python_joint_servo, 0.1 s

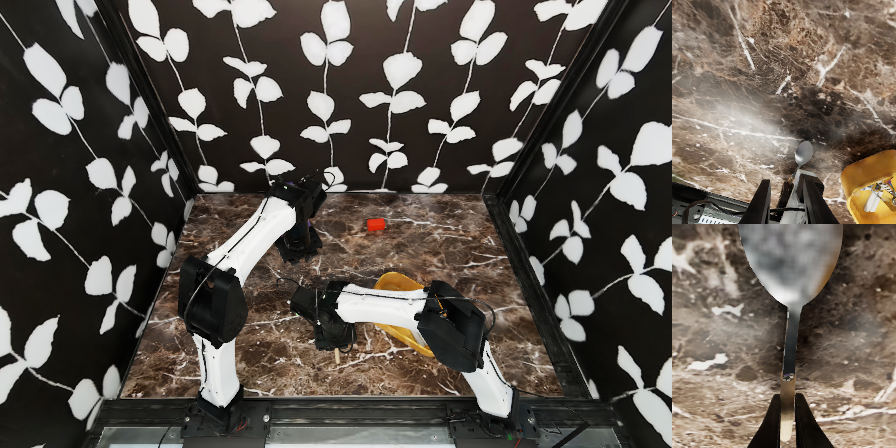R joints 65 124 91 -59 0 56, 170 57 22, -3 -3 -100, 15 -99 3, 10. L joints -26 110 104 -82 -1 -53, 335 147 171, 3 -1 -100, 46 -89 2, 25. Camera -117 60 877, 63 0 -77, 0 -100 1
right.servo_j([1.126, 2.161, 1.589, -1.026, -0.004, 0.969])
right.gripper.move(0.010)
left.servo_j([-0.451, 1.917, 1.822, -1.436, -0.022, -0.933])
left.gripper.move(0.025)

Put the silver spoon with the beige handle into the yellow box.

right.servo_j([1.068, 1.956, 1.591, -1.219, 0.003, 0.767])
right.gripper.move(0.003)
left.gripper.move(0.026)
